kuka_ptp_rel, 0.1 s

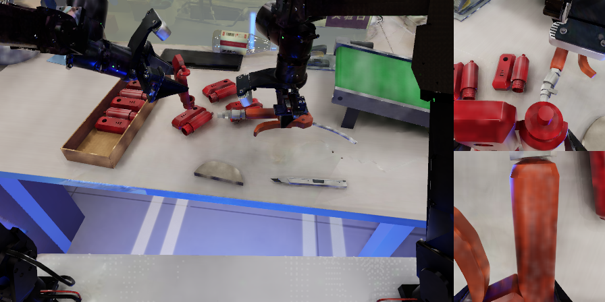R joints 28 116 98 -69 1 -64, 354 -116 76, 3 1 -100, 100 5 4, 53. L joints -11 90 61 -17 44 38, 366 101 161, 33 -78 -53, -92 -39 0, 67. Camera -143 -15 491, 69 3 -73, 2 -100 -2

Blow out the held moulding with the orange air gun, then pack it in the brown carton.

R: PTP_REL {A1 -0.38, A2 -0.25, A3 0.44, A4 0.78, A5 -0.03, A6 6.33}
R: GRIP(12.1)
L: GRIP(26.9)
